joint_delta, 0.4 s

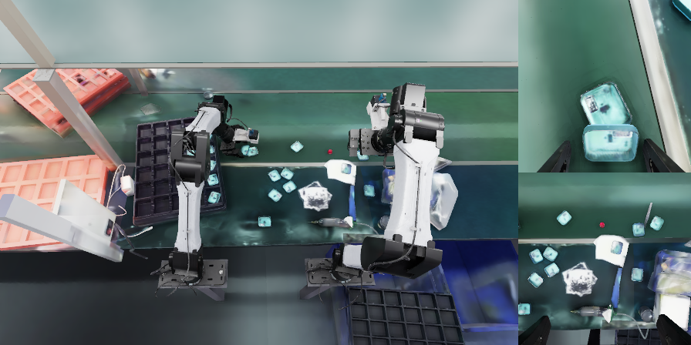R joints -12 78 96 -84 -6 -11, 277 -273 305, 44 1 -90, 0 -100 -1, 95. L joints -8 139 111 -58 31 94, 464 81 23, 0 -51 -86, -98 19 -11, 65. Camera -150 35 929, 49 -2 -87, -1 -100 1

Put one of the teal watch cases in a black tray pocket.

L498500495501499496499
